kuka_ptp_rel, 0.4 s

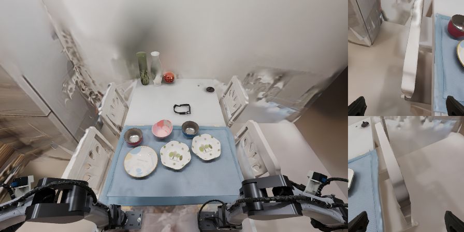R joints -96 90 66 -59 -60 -67, 114 -533 197, 85 -15 -50, -30 -93 -23, 93. L joints 104 94 76 -88 52 98, 68 496 212, 80 4 -59, 16 -98 15, 93. Camera -118 -12 870, 68 0 -73, 0 -100 1

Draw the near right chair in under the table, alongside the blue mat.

R: PTP_REL {A1 0.02, A2 -0.32, A3 -0.45, A4 0.81, A5 -0.04, A6 0.81}
R: GRIP(93.2)
L: PTP_REL {A1 0.07, A2 -0.08, A3 -0.15, A4 -0.04, A5 -0.01, A6 0.14}
L: GRIP(93.2)
